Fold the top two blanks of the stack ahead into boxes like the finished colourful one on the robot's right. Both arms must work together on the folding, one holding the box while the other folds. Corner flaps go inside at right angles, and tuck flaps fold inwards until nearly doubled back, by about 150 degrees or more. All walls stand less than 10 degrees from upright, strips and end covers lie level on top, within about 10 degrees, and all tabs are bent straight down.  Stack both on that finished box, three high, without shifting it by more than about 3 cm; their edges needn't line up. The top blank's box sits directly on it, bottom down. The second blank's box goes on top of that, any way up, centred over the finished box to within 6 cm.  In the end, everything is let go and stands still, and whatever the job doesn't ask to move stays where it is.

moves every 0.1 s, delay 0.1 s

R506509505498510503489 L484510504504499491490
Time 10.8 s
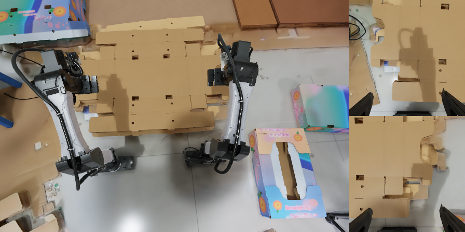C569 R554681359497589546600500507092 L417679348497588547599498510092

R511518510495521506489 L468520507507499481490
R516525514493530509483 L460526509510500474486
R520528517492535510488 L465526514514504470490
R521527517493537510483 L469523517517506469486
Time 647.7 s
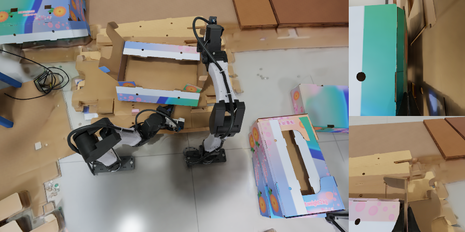C569 R545686417505552585600499494003 L506728350554528579495595469000

L505483516
L505479517
L506475519503500497500
L507472521504500496500
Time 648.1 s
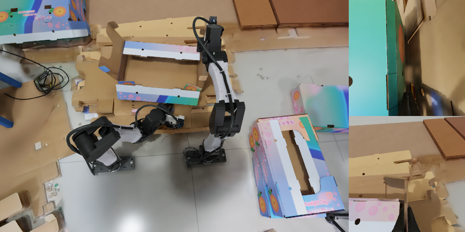C569 R545686417505552585600500494003 L506729354553533578491594466000

L508470523504500496500
R499502500 L508471522504500496500
R499502500 L508475517504500496500
R499502500 L507479514504500497500
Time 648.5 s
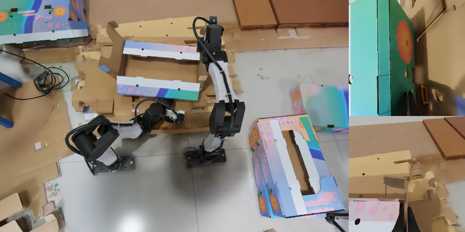C569 R545686417505552585600500494003 L506726359553532578492594466000

R499502500 L507480515503500497500
R499502500 L507481516503500497500
R499502500 L507482516503500497500
R499502500 L507484514503500498500
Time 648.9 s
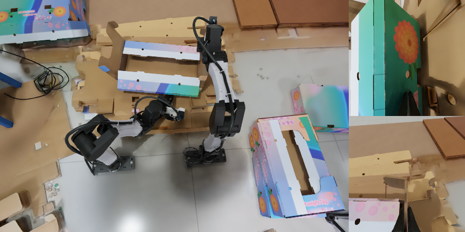C569 R545686417505552585600500494003 L506724361554531578493594467000

R499502500 L507486513503500498500
R499502500 L506487512502500498500
R499502500 L506487511
R499502500 L506487510
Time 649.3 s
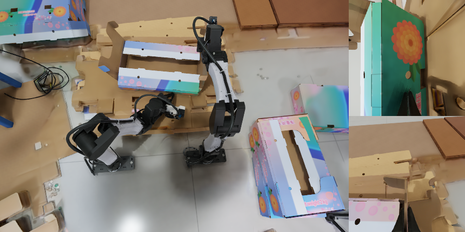C569 R545686417505552585600500494003 L507723363554531578493594467000

R499502500 L506488509502499498500
R499502500 L506488508502499498500
R499502500 L505488507502499498500
R499502500 L505488507502499498500
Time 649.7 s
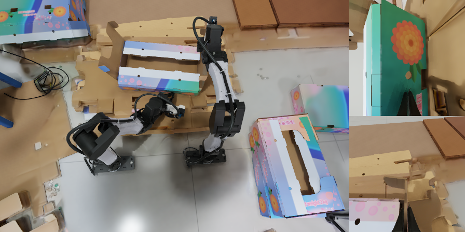C569 R545686417505552585600500494003 L507723364554531578493594467000

R499502500 L505488507502499498500
R499502500 L504489506502499498500
R499502500 L503491504
R499502500 L501495502
